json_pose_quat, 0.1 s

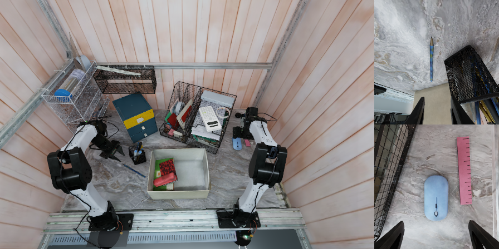R 420 -392 105, 34 -5 -94, -11 -99 1, 84. L 292 303 108, -13 -40 -91, 89 -46 8, 34. Camera -120 -55 886, 63 -1 -77, -2 -100 0
{"right": {"position": [0.420, -0.392, 0.105], "rotation": [0.014, 0.983, -0.055, 0.176], "gripper": 0.084}, "left": {"position": [0.292, 0.303, 0.108], "rotation": [0.142, 0.838, 0.502, -0.162], "gripper": 0.034}}

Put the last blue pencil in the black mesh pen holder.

{"right": {"gripper": 0.085}, "left": {"position": [0.290, 0.311, 0.083], "rotation": [0.087, 0.848, 0.501, -0.148]}}
